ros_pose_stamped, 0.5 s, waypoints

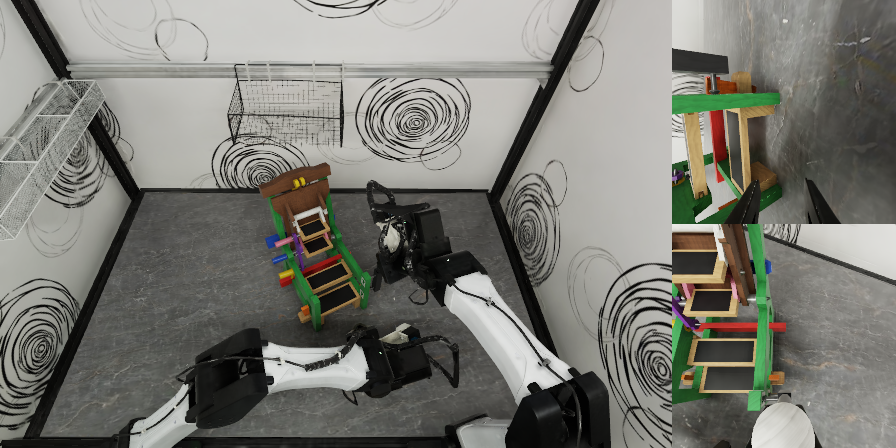R 355 -167 215, 63 33 -70, 47 -88 0, 12. L 243 -121 62, 78 8 -63, -58 -28 -76, 33. Camera -125 -53 897, 64 -1 -77, -1 -100 1
right_pose: {position: {x: 0.3546, y: -0.1672, z: 0.2153}, orientation: {x: -0.896, y: -0.224, z: -0.373, w: 0.093}}
right_gripper: {position: 0.0124}
left_pose: {position: {x: 0.2432, y: -0.1209, z: 0.0617}, orientation: {x: -0.733, y: 0.525, z: -0.323, w: 0.288}}
left_gripper: {position: 0.0327}

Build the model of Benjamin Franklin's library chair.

right_pose: {position: {x: 0.3508, y: -0.1634, z: 0.2155}, orientation: {x: -0.898, y: -0.218, z: -0.371, w: 0.090}}
right_gripper: {position: 0.0000}
left_pose: {position: {x: 0.2428, y: -0.1207, z: 0.0614}, orientation: {x: -0.734, y: 0.523, z: -0.323, w: 0.289}}
left_gripper: {position: 0.0338}
